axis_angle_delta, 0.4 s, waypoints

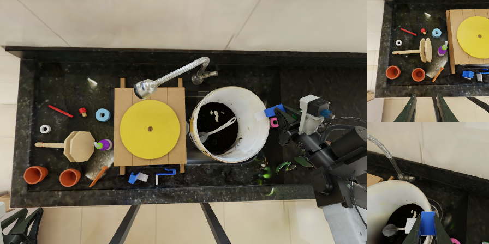R 533 -324 212, 81 30 -51, 35 -94 0, 18. L 288 308 261, 57 -1 -82, -1 -100 0, 31. Camera 459 -10 692, 8 -7 -99, -1 -100 6

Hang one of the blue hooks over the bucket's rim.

right position: 0.6 -0.3 0.0; rotation: -0.59 -0.77 -0.25 1.9; gripper: 0.0
left position: 0.0 0.0 0.0; gripper: 3.1
